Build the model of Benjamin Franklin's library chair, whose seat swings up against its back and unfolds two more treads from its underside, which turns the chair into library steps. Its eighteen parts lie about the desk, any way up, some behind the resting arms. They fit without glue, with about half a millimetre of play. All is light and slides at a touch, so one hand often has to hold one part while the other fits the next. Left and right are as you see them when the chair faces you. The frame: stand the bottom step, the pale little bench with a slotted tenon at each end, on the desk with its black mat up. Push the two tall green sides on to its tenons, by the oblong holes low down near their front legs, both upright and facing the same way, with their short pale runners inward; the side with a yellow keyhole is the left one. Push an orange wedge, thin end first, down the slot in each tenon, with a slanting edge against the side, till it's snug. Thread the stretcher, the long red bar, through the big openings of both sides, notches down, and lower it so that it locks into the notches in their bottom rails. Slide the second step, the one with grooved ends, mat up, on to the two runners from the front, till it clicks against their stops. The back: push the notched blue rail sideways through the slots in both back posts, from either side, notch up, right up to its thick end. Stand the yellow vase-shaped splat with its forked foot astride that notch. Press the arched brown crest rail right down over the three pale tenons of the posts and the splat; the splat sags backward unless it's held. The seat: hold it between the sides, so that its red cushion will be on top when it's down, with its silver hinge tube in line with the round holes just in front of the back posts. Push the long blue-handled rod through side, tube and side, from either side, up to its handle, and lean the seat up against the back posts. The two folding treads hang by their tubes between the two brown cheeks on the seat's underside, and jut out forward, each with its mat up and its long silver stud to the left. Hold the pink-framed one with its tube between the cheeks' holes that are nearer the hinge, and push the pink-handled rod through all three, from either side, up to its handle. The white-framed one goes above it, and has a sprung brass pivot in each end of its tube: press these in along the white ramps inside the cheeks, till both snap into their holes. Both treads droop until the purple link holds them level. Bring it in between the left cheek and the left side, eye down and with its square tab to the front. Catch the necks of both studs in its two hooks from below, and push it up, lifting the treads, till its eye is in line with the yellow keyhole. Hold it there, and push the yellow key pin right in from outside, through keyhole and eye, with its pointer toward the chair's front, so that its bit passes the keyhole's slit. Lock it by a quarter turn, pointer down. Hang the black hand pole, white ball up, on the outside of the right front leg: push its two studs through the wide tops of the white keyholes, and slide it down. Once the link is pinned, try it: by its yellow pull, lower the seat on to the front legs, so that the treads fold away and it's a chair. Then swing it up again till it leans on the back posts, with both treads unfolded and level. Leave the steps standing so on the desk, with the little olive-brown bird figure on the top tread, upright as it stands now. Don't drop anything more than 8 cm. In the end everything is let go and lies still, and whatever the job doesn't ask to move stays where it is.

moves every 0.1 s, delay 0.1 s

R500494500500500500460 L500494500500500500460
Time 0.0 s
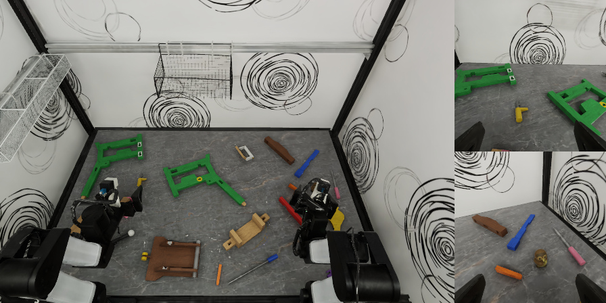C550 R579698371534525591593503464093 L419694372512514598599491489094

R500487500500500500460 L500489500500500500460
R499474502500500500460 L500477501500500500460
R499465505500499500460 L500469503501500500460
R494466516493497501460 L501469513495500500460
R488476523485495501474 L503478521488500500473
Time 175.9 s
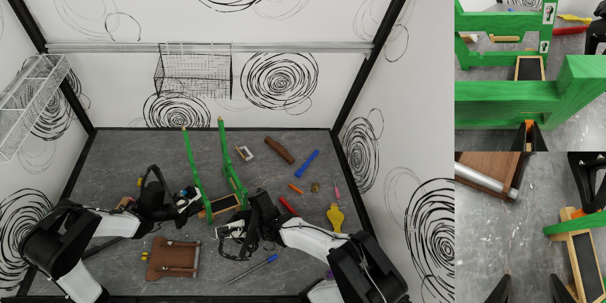C550 R507712340437573525484456588039 L484708359583545533538499407007

L499510497498500502493
L499510496497499502493
L498512495496499503493
L497515494495499504493
L497517494494499504493
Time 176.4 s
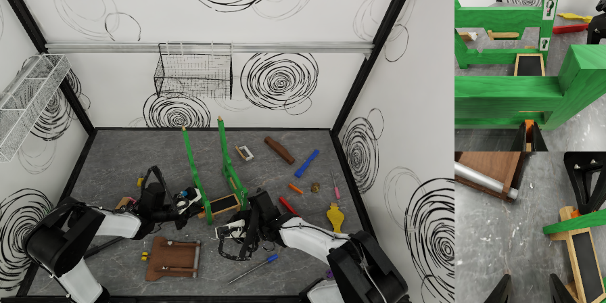C550 R507712340437573525484456588039 L484709359583545533538499407007

L496519493493499505493
L495521492493499505493
L495521492493499505493
L495522491492498506493
L494523490492498506493
L494523490492498506493
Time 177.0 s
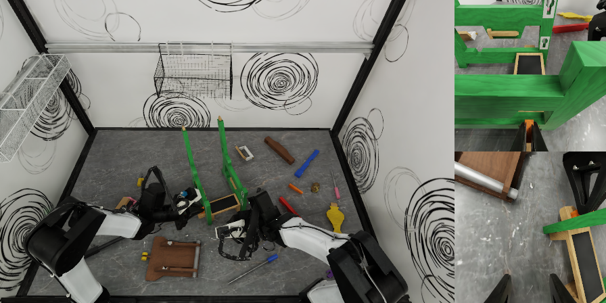C550 R507712340437573525484456588039 L484710358583545533538499407007

L494523491492498506493
L494523490491498506493
L494523491491498506493
L494523490491498506493
L494523490491498506493
L494523491491498506493
L494523491491498506493
L494523490491498506493
L494523490491498506493
L494523490491498506493
L494523490491498506493
L494523491491498506493
L494523491491498506493
L494522491492498506493
L496513495495499504493
L499503499498499502493
L500499501499499501493
L501496502500500500493
L501496503500499500519
L501496502500499500519
L502496502500500500516
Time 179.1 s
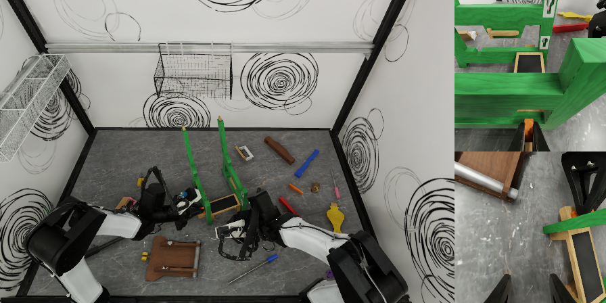C550 R507712340437573525484456588039 L484710358583546533538498407017

L502493504
L503491505
L504490505503500498500
L499486503503500498500
L494484501503500498500
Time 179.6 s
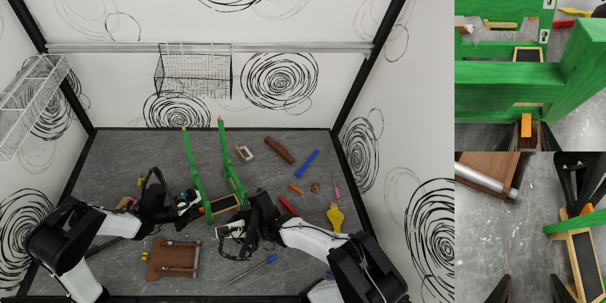C550 R507712340437573525484456588039 L483712357582548532538496408025

L494483501504500498500
L493478501505500497500
L495475502506501497500
L495476501506502497500
L495477501506502496500
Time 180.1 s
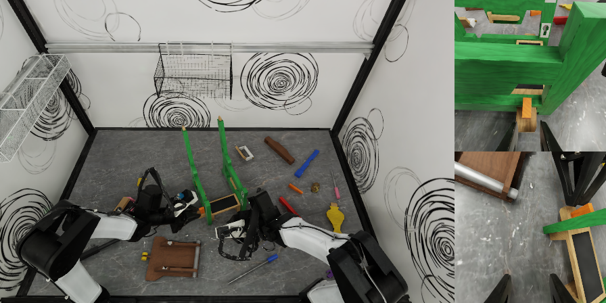C550 R507712340437573525484456588039 L480711356581550533540495408025

L497479501505502496500
L497479500505502497500
L498477501506503497500
L497477501506503496500
L499480502506502496500
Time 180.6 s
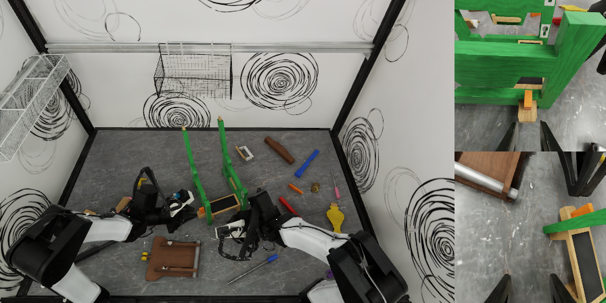C550 R507712340437573525484456588039 L477710355581550533540496408025

L501482501505502497500
L503482502505502497500
L504481504506502496500
L504480504506502496500
L504481504506502496500
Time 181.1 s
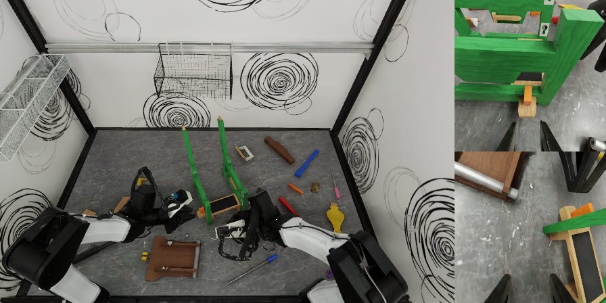C550 R507712340437573525484456588039 L476710355580550532540495408025

L504481504506502496500
L504481504506502496500
L504481504506502496500
L504481504506502496500
L504482505506502497500
L503486505505501497500
L502491505504501498500
L502493505503500499500
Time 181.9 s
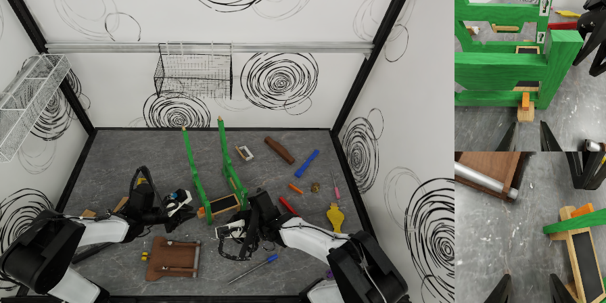C550 R507712340437573525484456588039 L477707354582547532538497408025

L502493505503500499500
L502493505503500499500
L502494505503500499500
L502494505503500499500
L501493505
L502493505503500499500
L502494505
L502494505
L502494505
L502493505
L502494505
R509497504498505499495 L501494505
R518494507496509497495 L501494505
R525492509494513496500 L501494505
R528487512494515496500 L501494505
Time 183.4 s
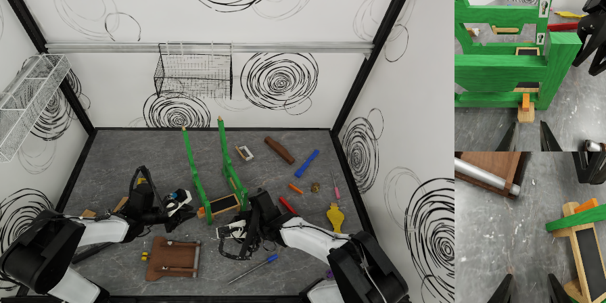C550 R510712339439575525485459590034 L477706354582547532538497407025

R530483513494516497500 L501494505
R532483511492517496500 L502494504
R535483511490518495500 L502494504
R537482511489519495500 L502494504
R537481514487519495500 L502494504
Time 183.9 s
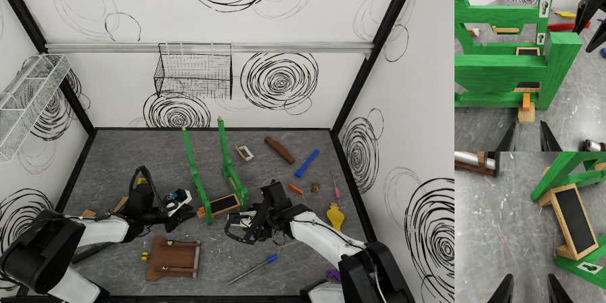C550 R521708344448580529502467594034 L476706355582547532538497407025

R537481516485520495500 L502494504
R535482519484519496500 L502495504
R535487519482518496500 L501496503
R535490518482517496500 L501498502
R534490518483516496500
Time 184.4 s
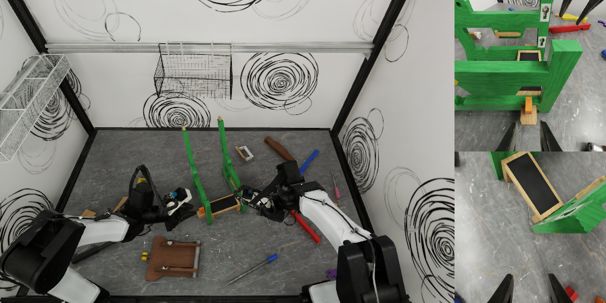C550 R533700354459587528523481595034 L477705355583546533538498407025

R535492521484516495500
R537495524484516494500
R544503534484517490500
R550510541484518487500
R554518543485517484500
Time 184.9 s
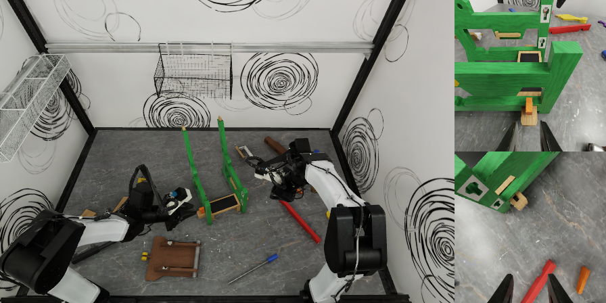C550 R546698369470593520541494591034 L477705356583545533538499407025

R556522540486516482500
R552523531488513483500
R549523525489512484500
R538524514491509487500
R530525508492507490500
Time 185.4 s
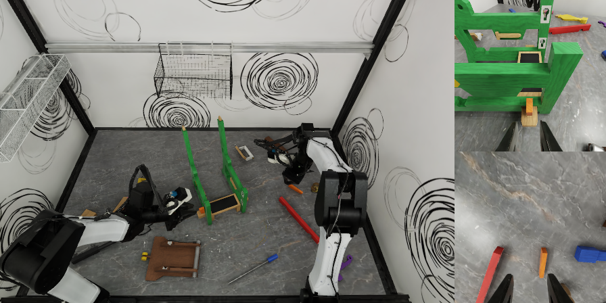C550 R564707387490599512555495583034 L477705356583545533538499407025

R519522501494505493500
R512518500497503496500
R509510500499503497500
R507506499499502498500
R507504498498502499500
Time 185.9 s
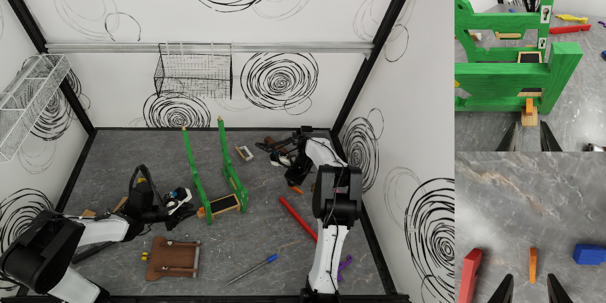C550 R568714389497600508557495582034 L477705356583545533538499407025

R506504497498502499500
R506504496498502499500
R506504496498502499500
R506504496497502499500
R506504495497502499500
R506504495497502499500
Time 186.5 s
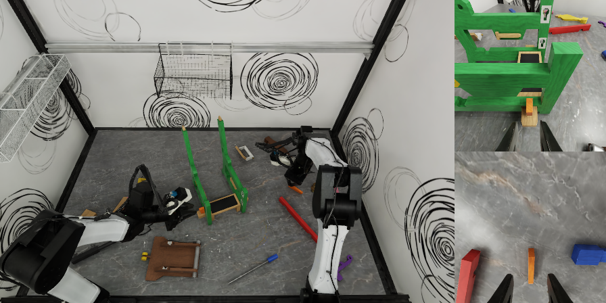C550 R568714389497600509558494582034 L477705356583545533538499407025

R506504496497502499500
R506504496497502499500
R506504496497502499500
R506504496498502499500
R506503497498502499500
R505503497
R505503497
R505503497
R505503497
R505503497
R505503497
R505503497
R504503497
R502502498
R500501498
R499501498
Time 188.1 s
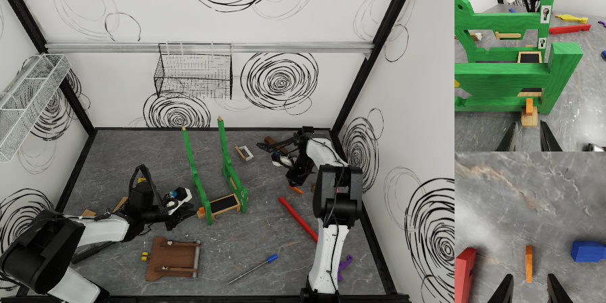C550 R569715389498600508559495581034 L477705356583545533538499407025

hold
R500500498
R500505498
R500509498
R500514498
R500517499
R500515500499500500500
R500512501
R500510501
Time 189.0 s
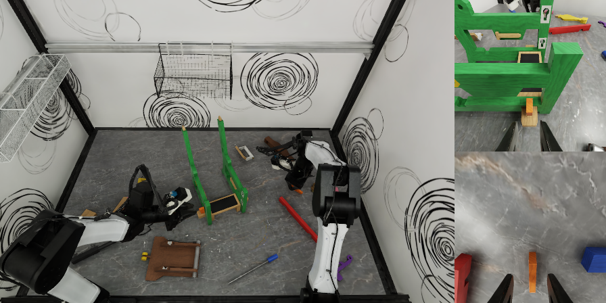C550 R569719388498600506559496581034 L477705356583545533538499407025

R499509501
R499508500
R499509500
R499509500
R499507500
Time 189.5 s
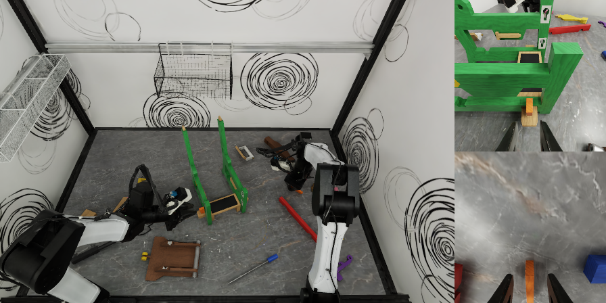C550 R570722389498600507559496581034 L477705356583545533538499407025

R499505500
R499502499
R499502499
R499502499
R499501499
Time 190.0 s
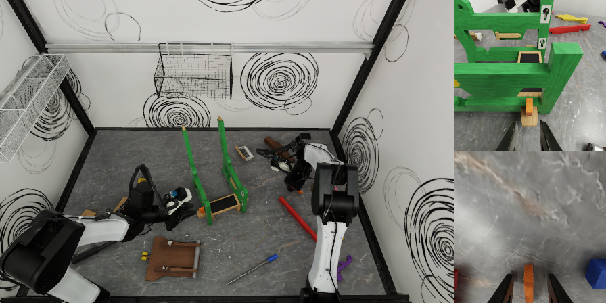C550 R570723389498600507559496581034 L477705356583545533538499407025

R499501498
R499501498
R499501499
R499501499
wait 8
R499501499500500500466
R499500500500500500466
R499500500500500500486
R499501498499500500494
R499501498499500500494
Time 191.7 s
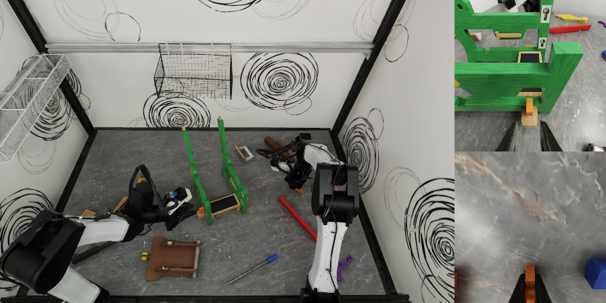C550 R570723389498600507559495580007 L477705356583545533538499407025

R499501498499500500494
R499501498
R499501498
R500501498
R500501498
R500501498
R500501498
R500501498
R500501498
R500501498
R500501498
R500501498
R500501498
R500501498
R500501498
hold
R500501498
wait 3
R500490499
R500479499
R496462502499492500494
R492445510501484500494
R487431517505472501494
R482429513504462502494
R477448503500455502494
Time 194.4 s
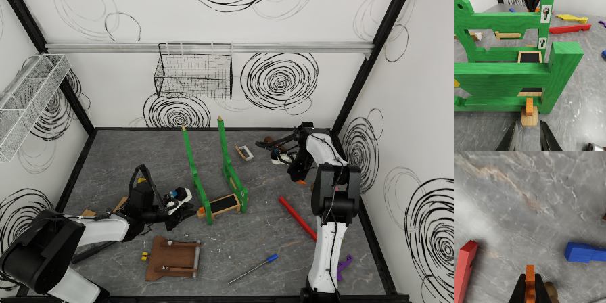C550 R569709391498600506548496587007 L477705356583545533538499407025

R474466497498451503494
R475498494497451504494
R476518497498453505494
R478530502501457505494
R479535506504461506494
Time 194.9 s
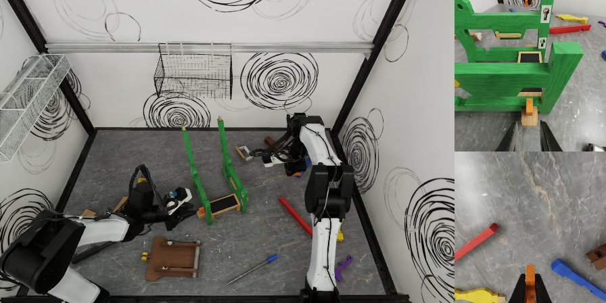C550 R563705390495600498497501600007 L477705356583545533538499407025

R482531510506468506494
R484526514508474506494
R488517516509483505494
R490512516509489504494
R491504516508493504494
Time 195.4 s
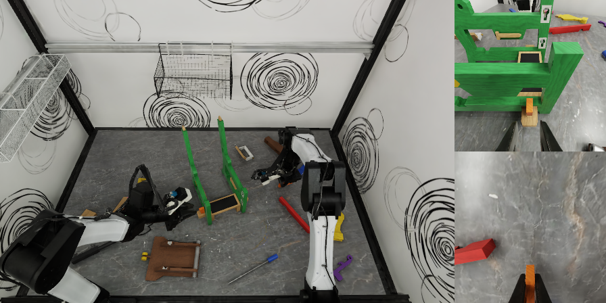C550 R560719389493600493466504594007 L477705356583545533538499407025

R492498515508495504494
R492495513507496504494
R492494511506497504494
R492492511505497504494
R492491511505498503494
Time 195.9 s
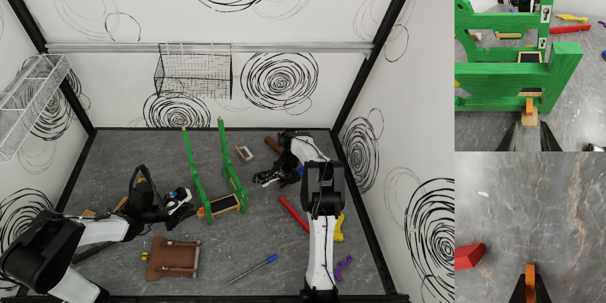C550 R559722390493600495463501593007 L477705356583545533538499407025

R492491511505498503494
R493491511505498503494
R493491511505498503494
R493491511505498503494
R493491511505498503494
R493491511505498503494
R493491511505498503494
R494492509504498502494
R497495506503499502494
R498496503
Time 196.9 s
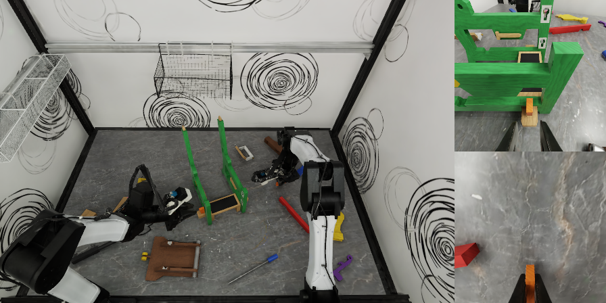C550 R558720392491600498462498592007 L477705356583545533538499407025

R499497503
R500497503
R500497502
R500497502
R500497502
R500497502
R500497502
R500497502
R500497502
R500497502
R501497502
R500497502
R500497502
R501497502
R500499502
R500501501
R500504501501500499494
R500506500
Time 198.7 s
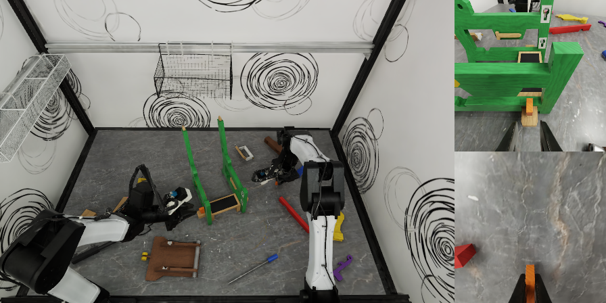C550 R557720393489599500462496592007 L477705356583545533538499407025

R499509498
R500510497
R500510497
R501509498
R501508498
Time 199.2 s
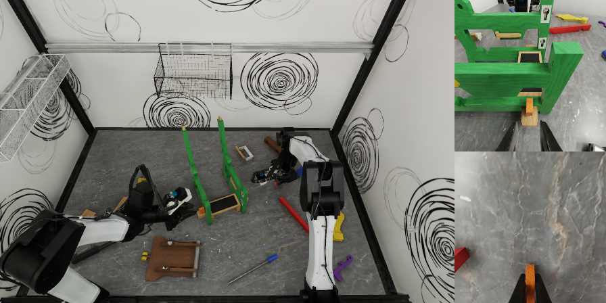C550 R557722393489599501461495592007 L477705356583545533538499407025

R501507497
R501507496
R501507495
R501507495
R501507495
R501506496
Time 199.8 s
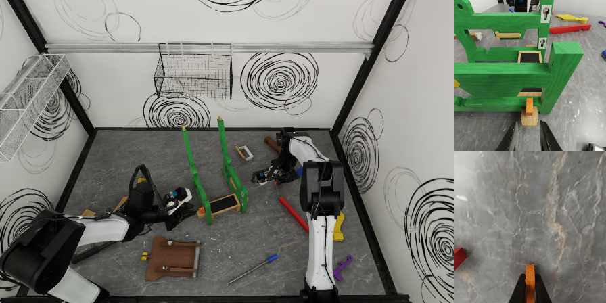C550 R557722393489599501461495592007 L477705356583545533538499407025

R501506496
R501506496
R501506496
R501506496
R501506496
R501505497
R501503498
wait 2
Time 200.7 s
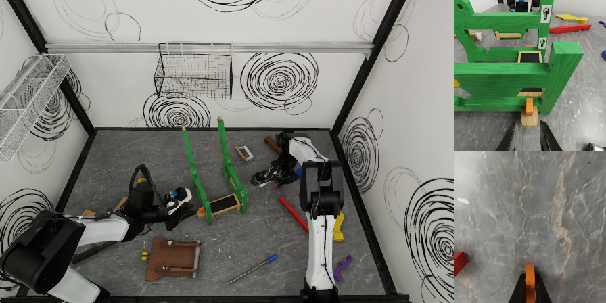C550 R557723392490599500461496592007 L477705356583545533538499407025

R500499501
R499497502
R498497503
R498496503
R498496503500500500516
R499496503500500500516
R500496502500501500513
R500495502
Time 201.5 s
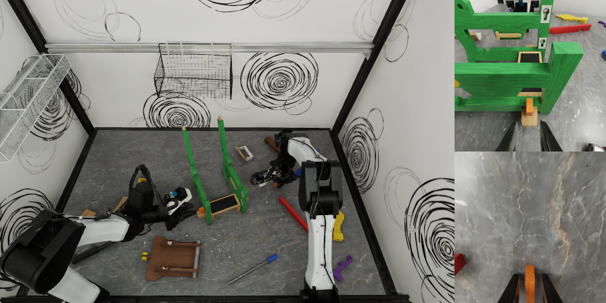C550 R556724393490599499460497592022 L477705356583545533538499407025

R500494502
R500494502
R501488502
R502481502
R503475502
R503472501
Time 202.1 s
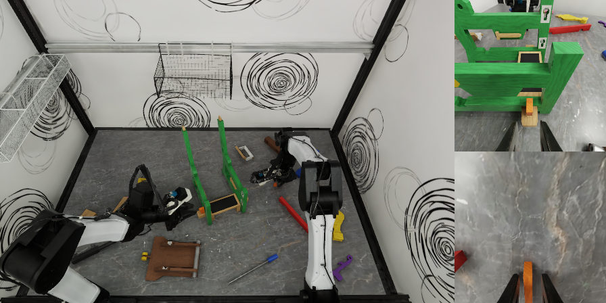C550 R556722393490599500461496592022 L477705356583545533538499407025

R504474499
R504476498
R503475497500506499500
R502470498501512497500
R500461498504521495500
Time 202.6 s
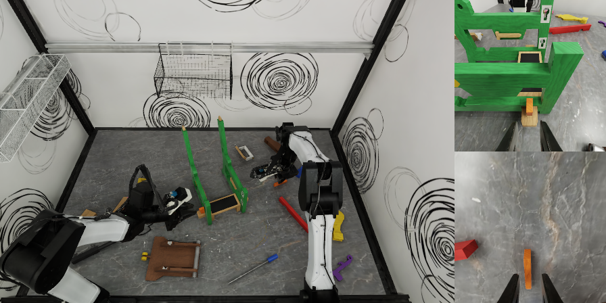C550 R556717393490600498462498593022 L477705356583545533538499407025

R498451498506528493500
R496437496509536492512
R495428494512542491512
R497424492514547492507
R499425490515550493500
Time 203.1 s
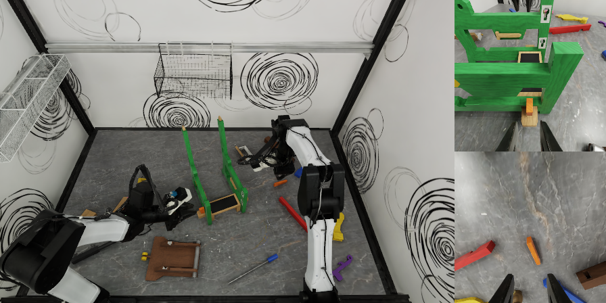C550 R553703391500600505496495600033 L477705356583545533538499407025

R500427487516552495500
R502430485517553496500
R502431481519553498500
R503431480521552500500
R505434480523552502500
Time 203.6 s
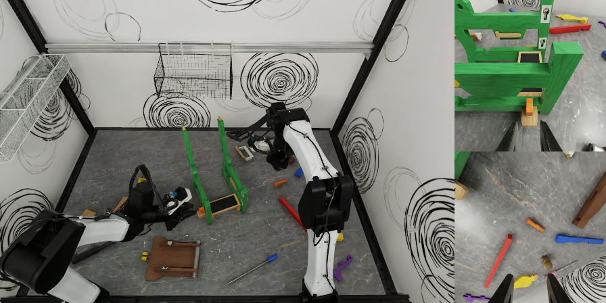C550 R549682386513598517550479584034 L477705356583545533538499407025

R506437481524552503500
R506455488523552504500
R505471496522552504500
R504497507520553503500
R504516515519553502500
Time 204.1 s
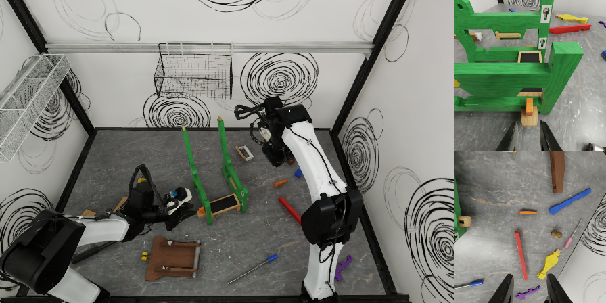C550 R547668380524594526587467537034 L477705356583545533538499407025

R503532520520554501500
R501542526521553501500
R500546526524553500500
R500544526528552500500
R501541523531551499500
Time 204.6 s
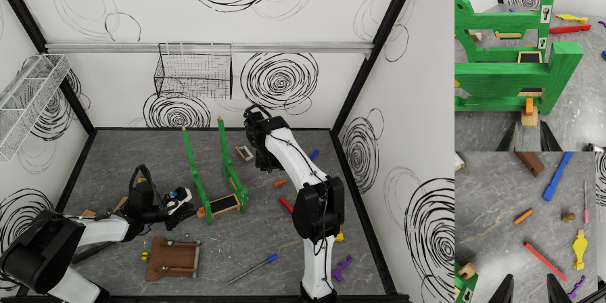C550 R546685384540590519591464477034 L477705356583545533538499407025

R501540522533550498500
R502537519534546498500
R504535516533543497500
R505530513532538497500
R506525512531534497500
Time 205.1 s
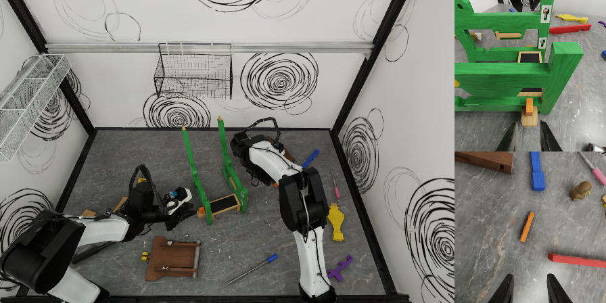C550 R544705388552583517563476426034 L477705356583545533538499407025

R510521512526526497500
R514519513522520497500
R516513515517513497500
R517509515513508497500
R514502513510504497500
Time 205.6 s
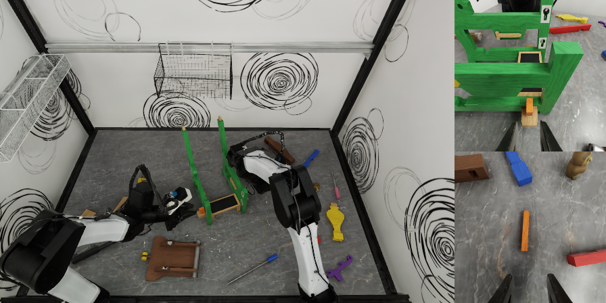C550 R545716389558579519542491410034 L477705356583545533538499407025

R513497511508503497500
R512494509506503497500
R510493508505502497500
R511493507505502496500
R510492507505502496500
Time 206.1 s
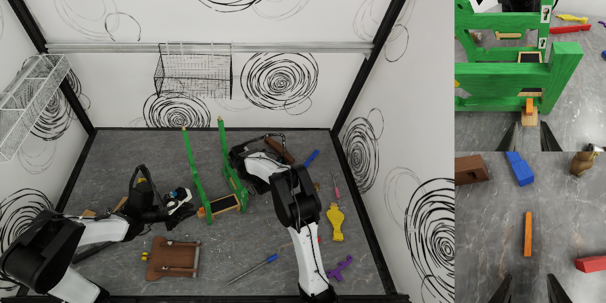C550 R546718391558579521540495409034 L477705356583545533538499407025

R511493507505502496500
R511493506505502496500
R511493506504502496500
R511493506504502496500
R511492506504502496500
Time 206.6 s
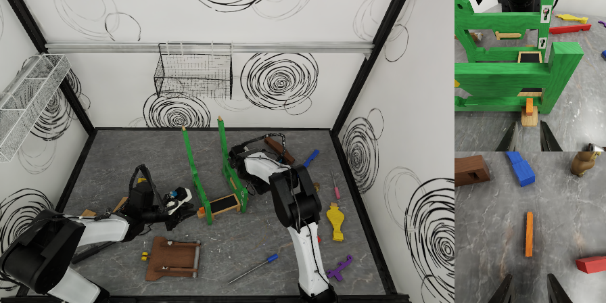C550 R546718391558579522540495409034 L477705356583545533538499407025

R511492506504502496500
R511492506504502496500
R511492506504502496500
R511492506504502496500
R509493505504502497500
R506494504503502498500
R502496503
R500496502
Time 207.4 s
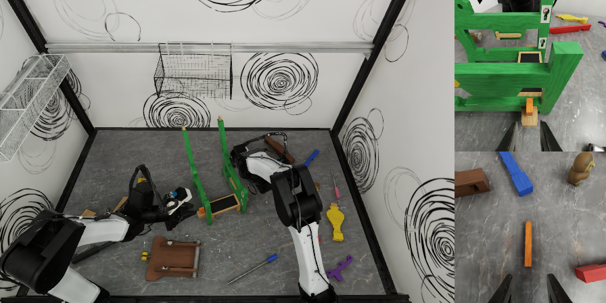C550 R549717392560577522539496408034 L477705356583545533538499407025

R500497502
R500497502
R500497502
R500497502
R500497502
R500497502
R502500503
R505504504
R508508505
R508512505500500499500
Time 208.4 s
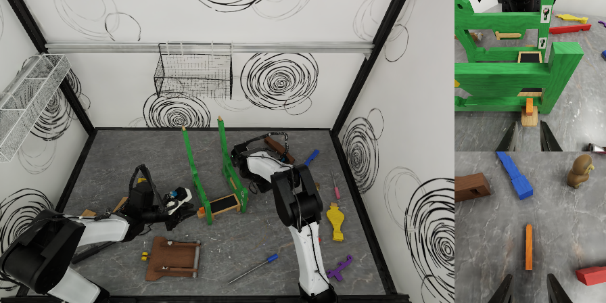C550 R550717393561576523537498407034 L477705356583545533538499407025

R507513504
R506515501
R505515500498498499500
R506514500498498499500
R505513500498498499500
